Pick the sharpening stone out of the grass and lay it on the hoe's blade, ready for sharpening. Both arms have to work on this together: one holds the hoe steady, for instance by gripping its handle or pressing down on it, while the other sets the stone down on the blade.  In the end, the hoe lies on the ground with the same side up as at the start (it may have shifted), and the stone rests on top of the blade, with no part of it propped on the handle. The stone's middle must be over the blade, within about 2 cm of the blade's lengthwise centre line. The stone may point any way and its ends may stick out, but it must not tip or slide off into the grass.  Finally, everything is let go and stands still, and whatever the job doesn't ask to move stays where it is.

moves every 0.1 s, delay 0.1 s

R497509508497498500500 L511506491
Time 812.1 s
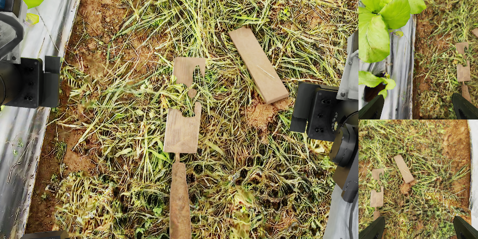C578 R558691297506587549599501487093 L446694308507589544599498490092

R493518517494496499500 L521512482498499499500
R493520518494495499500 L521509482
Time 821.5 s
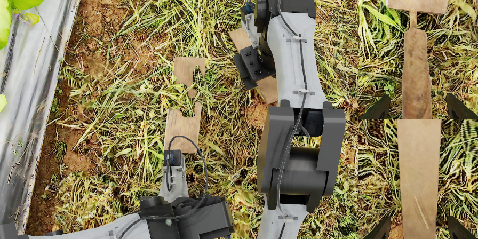C578 R545756325505599490593499538076 L503758262511596526599488503076

R500498503
R500498503
R500499503
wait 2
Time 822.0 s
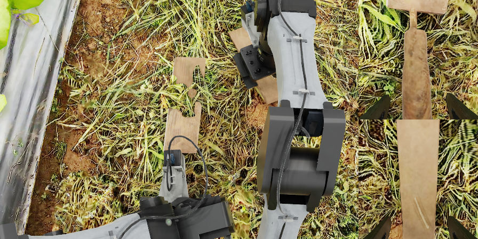C578 R545756326505599491593498537076 L503758262511596526599488503076

hold
R500502501
R500504501
R500504500
R500504499
R500504499
R500504499
R500504499
R500503498
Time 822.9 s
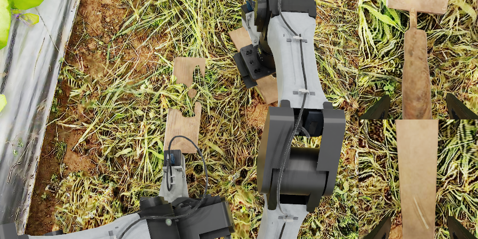C578 R545756326505599491593498537076 L503758262511596526599488503076

R500503497
R500503497
R500503497
R500503497
R500503497
R500503497
R500503497
R500503498
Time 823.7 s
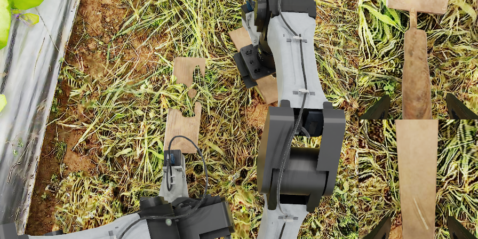C578 R545756326505599491593498537076 L503758262511596526599488503076

R500502498
R500502498
R500502499
R500502499
hold
hold
R500502499
R500502499
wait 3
R500501499500500500460 L501499500500500500460
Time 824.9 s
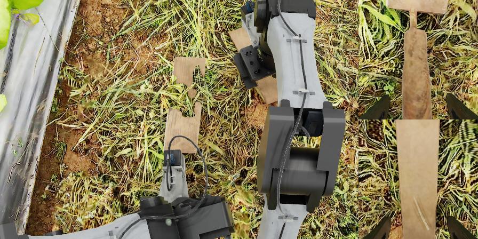C578 R545757325505599491593498537076 L503758262511596526599488503076

R500501499500500500460 L501499500500500500460
R500500499499500500460 L501499500500500500464
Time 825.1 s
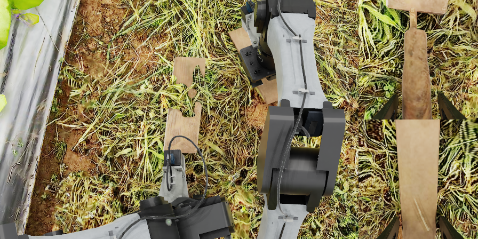C578 R544757325505599491593499537050 L503758262511596526599488503046

R501500500499500500460 L501500500500500500481
R501500500500500500460 L501499500500501500487
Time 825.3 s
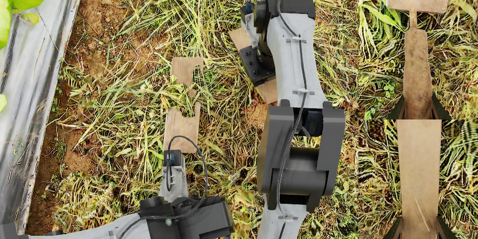C578 R544757325505599491593499537045 L503758262511596526599488503032

R501499500500500500460 L501499500500501500487
L501499500500501500487
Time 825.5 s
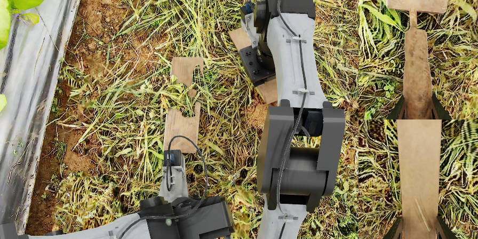C578 R544757325505599491593499537045 L503758262511596526599488503032

R501485500501501500490
R501470500503502500490
R501466502504502500490
R499454504509504501490
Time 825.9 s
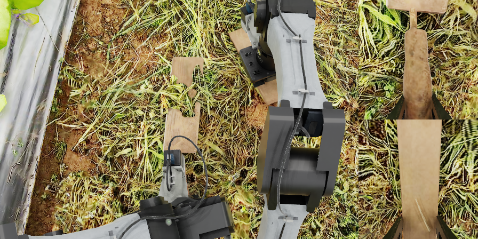C578 R544755323504599487593500536045 L503758262511596526599488503032

R498444510516507501490
R497439511518508501490
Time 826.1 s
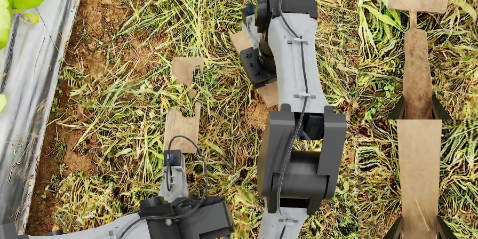C578 R544752323505599489594499535045 L503758262511596526599488503032

R490437505520510502490
R483442500520511503490
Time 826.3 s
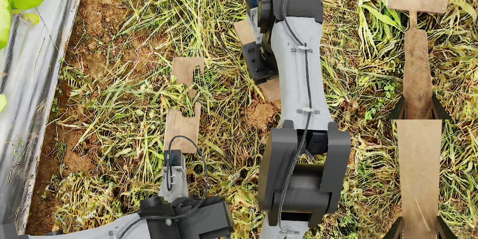C578 R544742324505600500596495529045 L503758262511596526599488502032

R474463492519511504490
R470483491517510504490
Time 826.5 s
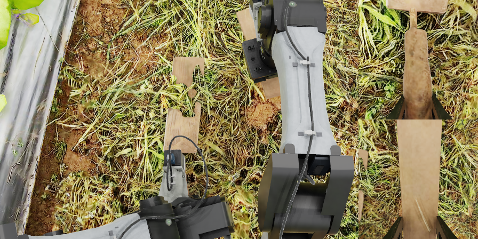C578 R542737324505600508597493525045 L503758262511596526599488502032

R472497488512509504490
R482499490506507503490
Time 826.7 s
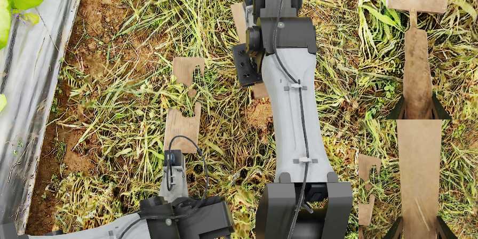C578 R537735322504599517598492521045 L503758262511596526599488502032

R487497494505506502490
R490494498506504502490
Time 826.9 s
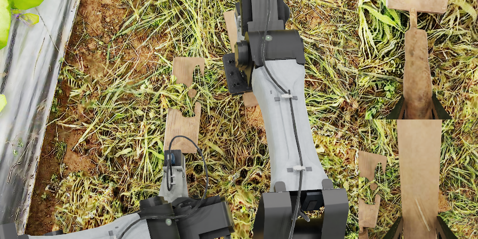C578 R534738319504599517598493518045 L503758262511596526599488502032

R489494499505502501490
R490493499505501501490
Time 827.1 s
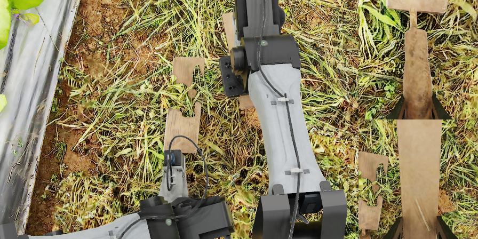C578 R532739318503598517599494516045 L503758262511596526599488502032

R491493500505501501490
R492492500505501501490
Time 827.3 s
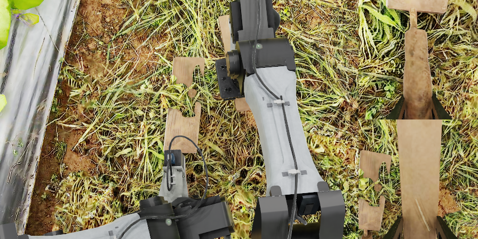C578 R531740318503598518599494516045 L503758262511596526599488502032

R492492500505501501490
R492492501505501500490
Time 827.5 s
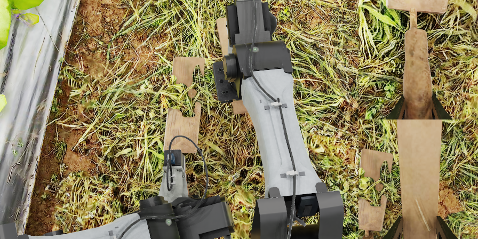C578 R529741317503598518599495515045 L503758262511596526599488502032

R495491502505501500490
R497489503505500500490
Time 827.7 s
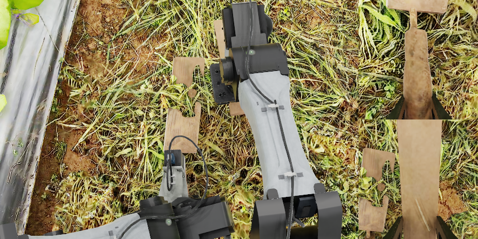C578 R528742316502598518599495515045 L503758262511596526599488502032

R500487504505500500490
R500487505505500500490
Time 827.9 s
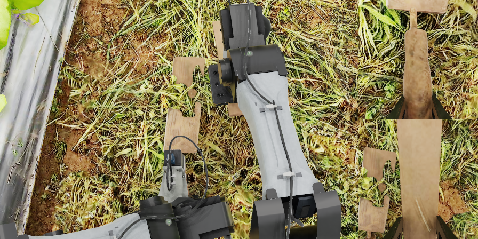C578 R528742316502598518599495515045 L503758262511596526599488502032

R500487505505500500490
R500487505505500500490
R500487505505500500490
R500487505505500500490
R500487505505500500490
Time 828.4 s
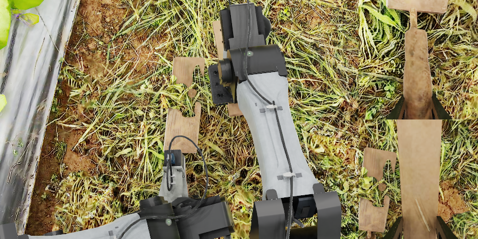C578 R528742316502598518599495515045 L503758262511596526599488502032

R500489504504500500490
R500492504503500500490
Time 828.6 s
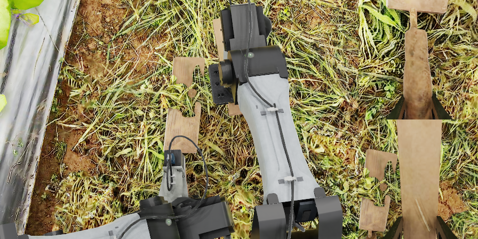C578 R528740317502598520599495515045 L503758262511596526599488502032

R500495503
R500497503
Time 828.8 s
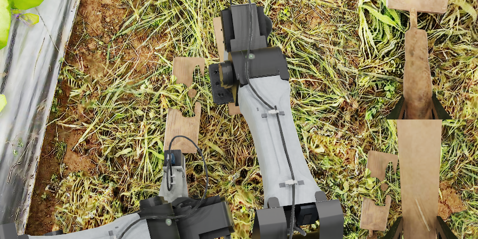C578 R528740317502598521599495515045 L503758262511596526599488502032

R500497503
R500497503
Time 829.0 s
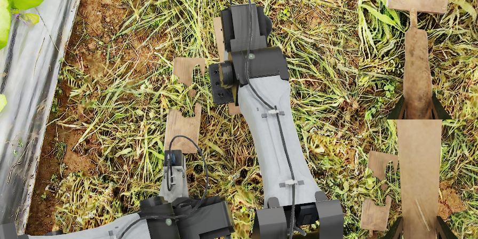C578 R528740317502598521599495515045 L503758262511596525599488502032

R500497503
R500497503
R500497503
R500497503
R500497503
R500497503
R500497503
R487497497501503500490
R474497491501506501490
R464500485501510502490
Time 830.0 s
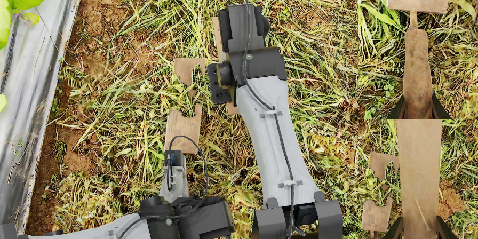C578 R526739317503598521599494514045 L503758262511596525599488502032

R462503480500514503490
R468509478498517503490
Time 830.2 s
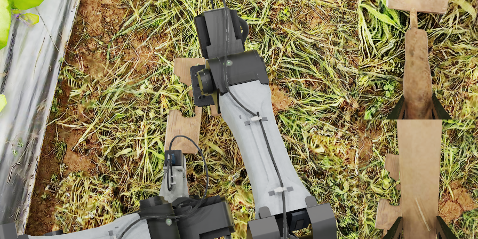C578 R517737315501597524599496511045 L503758262511596525599488502032

R474522478496517503490
R479531480496517502490
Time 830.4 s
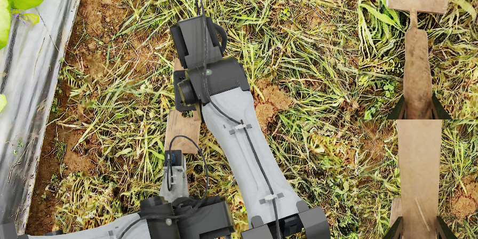C578 R510739312500597524600499504045 L503758262511596525599488502032

R483535481496515501490
R492528485496511499490
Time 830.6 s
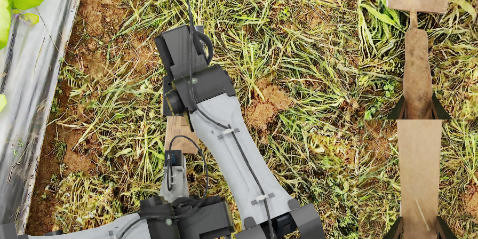C578 R506742310500597525600501498045 L503758262511596525599488502032

R500530488495508498490
R505532491495505497490
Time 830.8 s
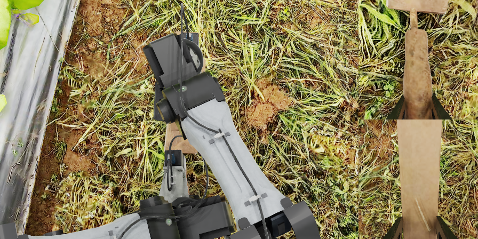C578 R504744309499597525600503494045 L503758262511596525599488502032

R506535491495503496490
R505536489494502495490
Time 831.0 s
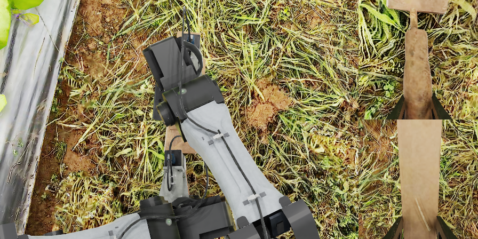C578 R504746310499596527600504492045 L503758262511596525599488502032

R505534489493501495490
R506529489493501495490
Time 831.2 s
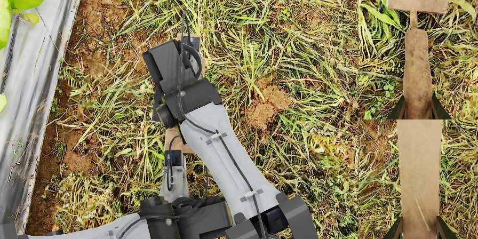C578 R504748309499596526600503491045 L503758262511596525599488502032

R507526490494501495490
R507526490494500496490
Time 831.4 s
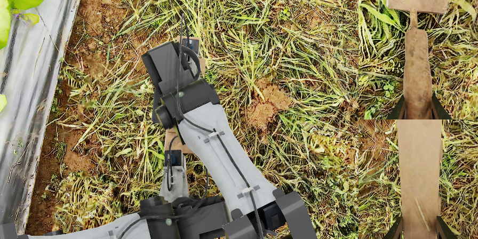C578 R504750309499597526600503491045 L503758262511596525599488502032

R507528490494500495490
R507530489493500495490
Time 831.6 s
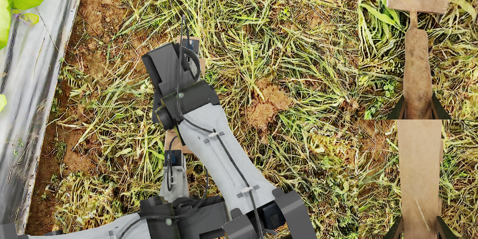C578 R504750309499596527600503491045 L503758262511596525599488502032

R507529489493500495490
R507526489493500495490
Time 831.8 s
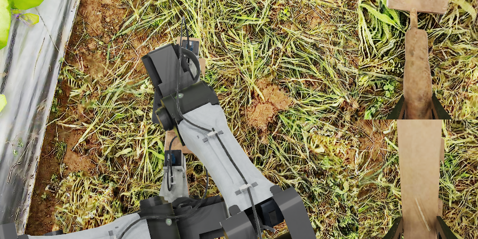C578 R504753309499597526600503491045 L503758262511596525599488502032

R507522489494500496490
R507521490494500496490
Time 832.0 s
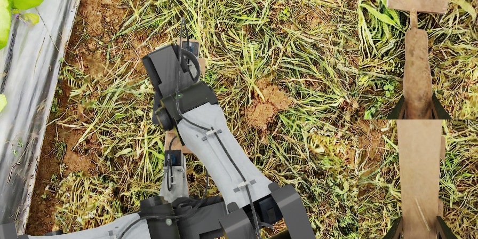C578 R504753309500597526600503491045 L503758262511596525599488502032

R507520489494500496490
R507519489494500496490
